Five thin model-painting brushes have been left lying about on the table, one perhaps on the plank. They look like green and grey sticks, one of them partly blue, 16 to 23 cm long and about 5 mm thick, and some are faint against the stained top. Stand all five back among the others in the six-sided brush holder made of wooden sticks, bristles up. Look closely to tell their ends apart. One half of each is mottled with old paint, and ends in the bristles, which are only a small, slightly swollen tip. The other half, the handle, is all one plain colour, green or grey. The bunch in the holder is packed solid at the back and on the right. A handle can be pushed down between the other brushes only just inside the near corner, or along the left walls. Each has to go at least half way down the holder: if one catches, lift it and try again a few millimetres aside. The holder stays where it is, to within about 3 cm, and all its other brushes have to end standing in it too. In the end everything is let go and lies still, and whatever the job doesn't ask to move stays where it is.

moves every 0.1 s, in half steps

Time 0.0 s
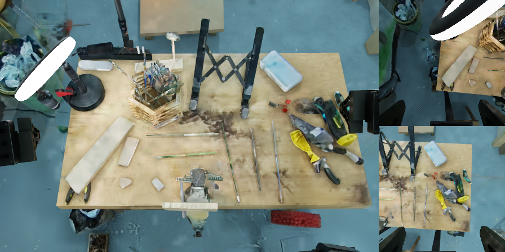C568 R578629314492586550599503510093 L420629299495589545599501510092

R496510502498500500460
R490518506496500500460
R482536509490500500463
R471548517488500501481
R459570522484500501491
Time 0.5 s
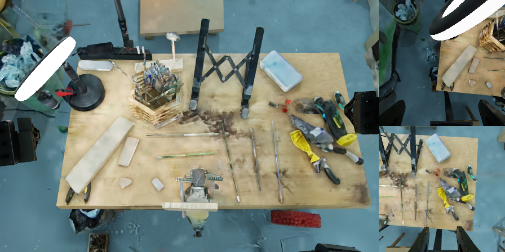C568 R574635315491589545599505511035 L420629299495589545599501510092

R451586526480502501500
R441604525476504499500
R437616525474506497500
R435622521474506495500
R437624517476508495500
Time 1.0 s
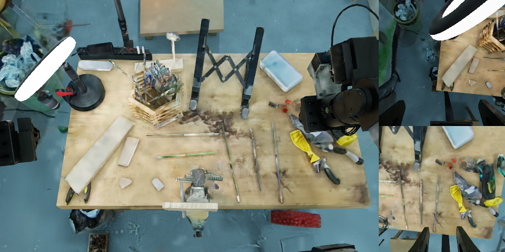C568 R560659320491595529599506513035 L420629299495589545599501510092

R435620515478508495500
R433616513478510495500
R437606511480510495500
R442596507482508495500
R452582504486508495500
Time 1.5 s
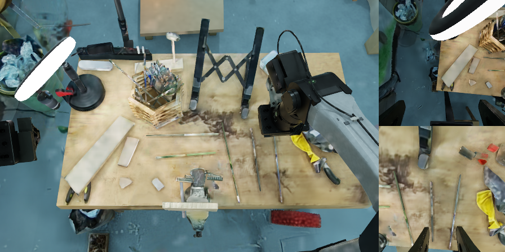C568 R547682322494599514599505511035 L420629299495589545599501510092

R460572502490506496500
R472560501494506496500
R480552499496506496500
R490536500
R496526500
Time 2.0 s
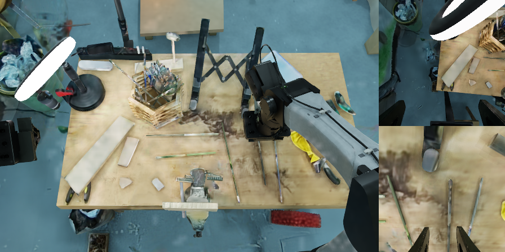C568 R542692322496599510600504508035 L420629299495589544599501510092

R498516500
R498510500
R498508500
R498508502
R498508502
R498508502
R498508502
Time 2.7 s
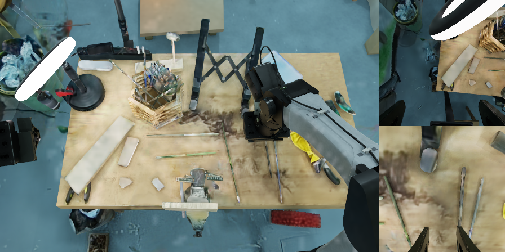C568 R542693322496599510600504507035 L420629299495589544599501510092

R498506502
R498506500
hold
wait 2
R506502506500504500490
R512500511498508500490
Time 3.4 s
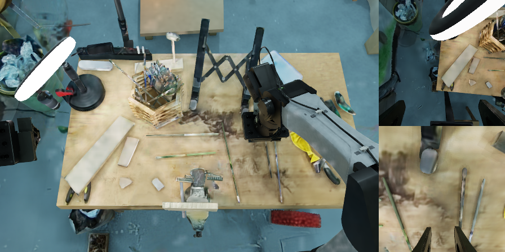C568 R542694322497599510600503507028 L420629299495589544599501510092

R525498527498518500495
R536492542500524500500
R540484552502528502500
R536478554504526502500
R524478541504520502500
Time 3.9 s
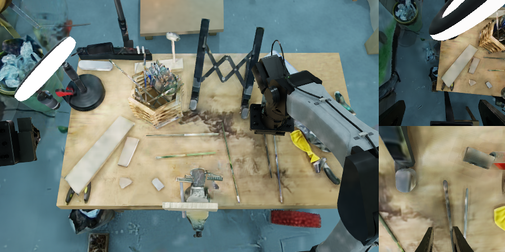C568 R547696328498600508600502494026 L420629299495589544599501510092

R517482533504514502500
R511482525504510502500
R509482520504506502500
R507482518504506502500
R509482518504504502500
R507482518504504502500
R507482518504504502500
R507482518504504502500
R507482518504504502500
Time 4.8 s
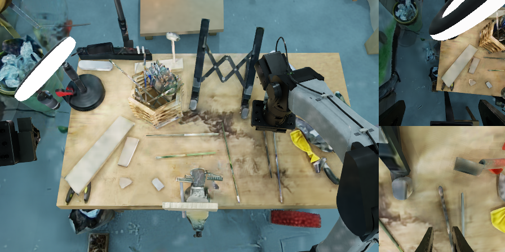C568 R548695329499600507600502491026 L420629299495589544599501510092

R507482518504504502500
R505486514
R502492508
hold
hold
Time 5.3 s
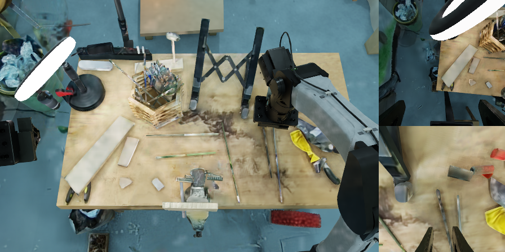C568 R549693331498600509599503489026 L420629299495589544599501510092

hold
R500510500
R504520500500502500500
R506532498
R506542494498504500500
R509548484496504500500
R507548480494504498500
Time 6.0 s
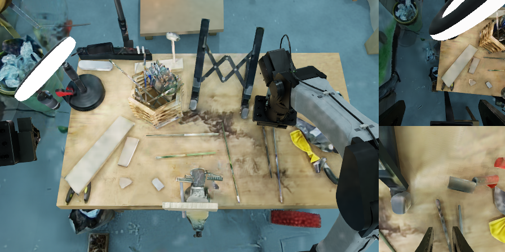C568 R549697333498599512599504488026 L420629299495589544599501510092

R505540480494504498500
R505534482494502498500
R505532482
R505532482
R505530480
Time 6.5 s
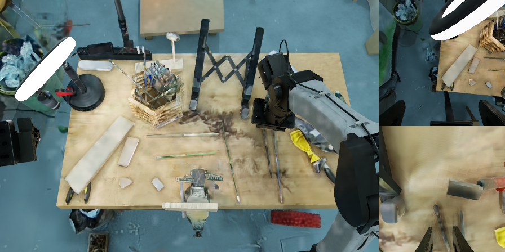C568 R550701333498599511599504487026 L420629299495589544599501510092

R505530478
R505528478
R505528478
R505530478
R505532478
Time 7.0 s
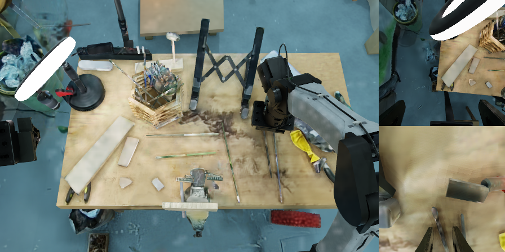C568 R550703332498599511599504486026 L420629299495589544599501510092

R505528478494502498475
R505522478494502498475
R505522478494502500494
R505522478494500500500
R503522478494500500500
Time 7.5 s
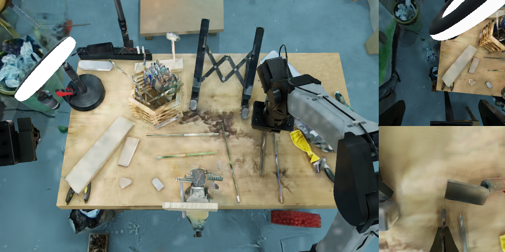C568 R550703333498599512599503486005 L420629299495589544599501510092

R503522478494500500500
R503522478494500500497
R503522478494500500497
R503522478494500500497
R505522478494500500497
R505522478494500500497
R503522478494500500497
R505522478492500500497
R505522478492500500497
R503502488494500500497
R500482500
R496456504498498502497
R487434517
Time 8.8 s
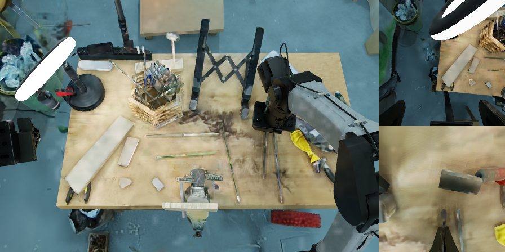C568 R550701331499600507599502486005 L420629299495589544599501510092

R467414531526494503497
R446398540544488502497
R424380541562484501497
R408366540574482499497
R407370530572482497497
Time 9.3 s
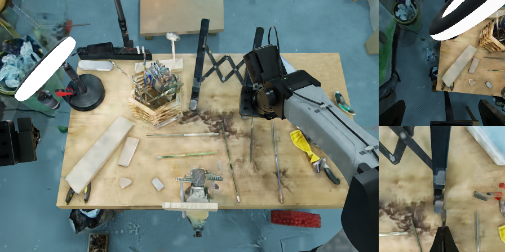C568 R537683341494592539600508497005 L420629299495589544599501510092

R413382520564484493497
R423384517562486491497
R429376515565486489497
R441368515568488491497
R449364514571486489497
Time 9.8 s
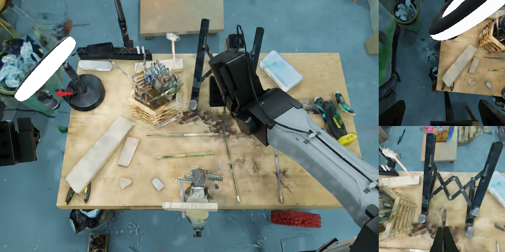C568 R517660348487565575599507512005 L420629299495589544599501510092

R438376509567488487497
R420390506561488487497
R400406497555492486497
R390420497551494488497
R390438493544498490497
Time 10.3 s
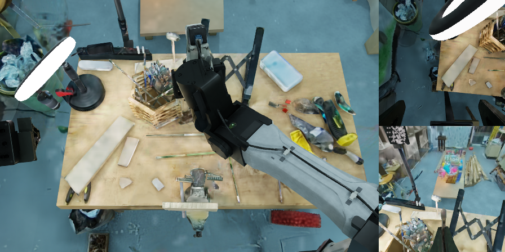C568 R496640351479530593597500522005 L420629299495589544599501510092

R399442485538500492497
R415450478532502495497
R423454474530504499497
R443472475522504499497
R455486478516504499497
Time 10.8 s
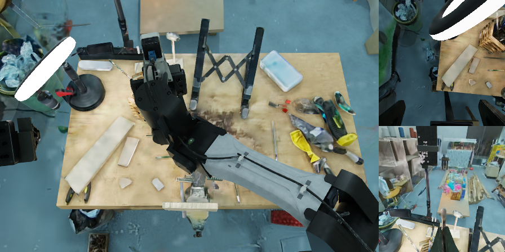C568 R478635348477512597597497523005 L420629299495589544599501510092

R473492483512504499497
R485490487508504498497
R489488487506502498497
R489488487
R488488489
